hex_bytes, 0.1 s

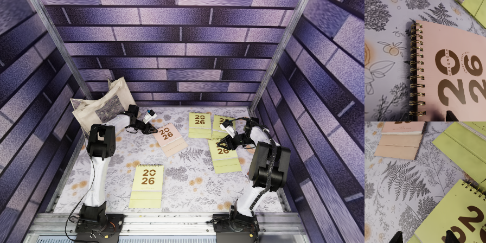R 218 764 482, -69 67 26, 60 35 72, 42. L -170 861 639, 75 64 14, 48 -40 -78, 37. Camera 882, 1 77 64, 100 -1 0

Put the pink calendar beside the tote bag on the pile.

8008008008008008008D47FC8067FF7F97FF7EDA00
